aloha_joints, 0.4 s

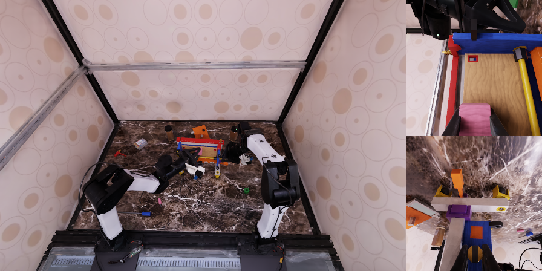R joints 9 105 82 -55 -30 108, 364 -161 122, 10 53 -84, -99 12 -4, 15. L joints -40 106 42 65 10 90, 362 -29 183, 65 -76 1, 1 -1 -100, 30. Camera -121 -72 885, 64 2 -77, 2 -100 -1
[-0.701, 1.848, 0.727, 1.127, 0.175, 1.576, 0.32, 0.158, 1.836, 1.437, -0.968, -0.530, 1.883, 0.16]

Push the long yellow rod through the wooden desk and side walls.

[-0.697, 1.849, 0.728, 1.127, 0.189, 1.572, 0.54, 0.157, 1.836, 1.437, -0.969, -0.530, 1.879, 0.13]
